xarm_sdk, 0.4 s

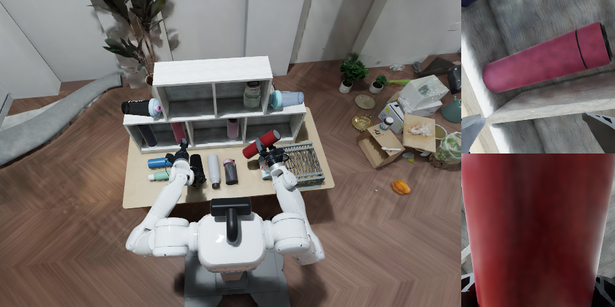R 524 -177 240, 94 34 4, 28 -71 -64, 63. L 525 241 202, 89 11 -43, 45 -30 84, 78. Camera -185 7 1361, 50 -2 -87, -3 -100 0
right.set_servo_cartesian([524.1, -176.8, 240.4, -86.0, -50.0, -73.4])
right.set_gripper_position(679)
left.set_servo_cartesian([525.3, 240.7, 202.4, 117.2, -18.4, 87.6])
left.set_gripper_position(843)

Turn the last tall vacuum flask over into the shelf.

right.set_servo_cartesian([541.4, -68.3, 241.2, -77.5, -36.1, -75.9])
right.set_gripper_position(236)
left.set_servo_cartesian([487.7, 145.0, 209.0, 110.5, 7.5, 85.9])
left.set_gripper_position(848)
